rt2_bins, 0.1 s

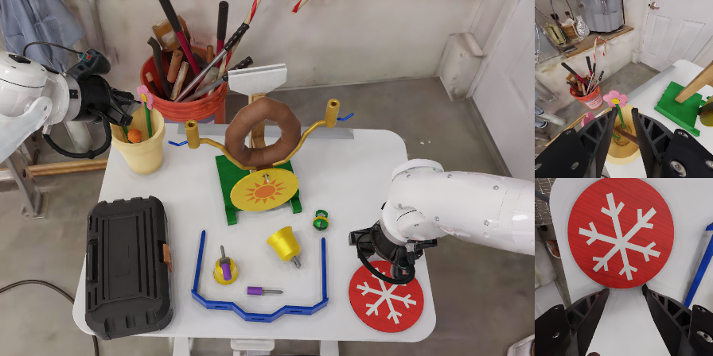R 402 -254 13, 10 0 -99, 1 100 0, 50. L 625 204 184, 57 -46 -68, -63 -78 1, 27. Camera 7 -15 868, 56 -3 -83, -1 -100 3

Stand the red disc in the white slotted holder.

0 124 128 128 128 128 128 107 128 128 128 128 128 128 171
